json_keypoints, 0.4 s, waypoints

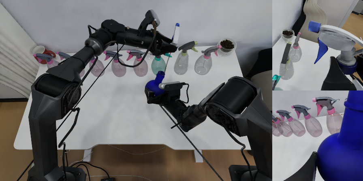R 364 -22 168, 78 47 -40, 31 -86 -40, 86. L 432 -80 367, 1 -92 -38, -94 -14 30, 33. Camera 2 -1 850, 47 9 -88, 0 -100 -10
{"right": {"points": [270.2, -78.5, 215.9, 348.0, 23.6, 189.1, 380.8, -67.1, 146.4]}, "left": {"points": [430.3, 31.2, 413.2, 406.3, -83.2, 375.1, 456.7, -75.9, 359.0]}}

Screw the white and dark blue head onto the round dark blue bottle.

{"right": {"points": [272.2, -75.1, 211.0, 356.4, 8.8, 174.4, 376.1, -47.5, 148.6]}, "left": {"points": [437.0, 33.8, 406.9, 427.9, -77.8, 362.4, 447.0, -75.3, 356.9]}}
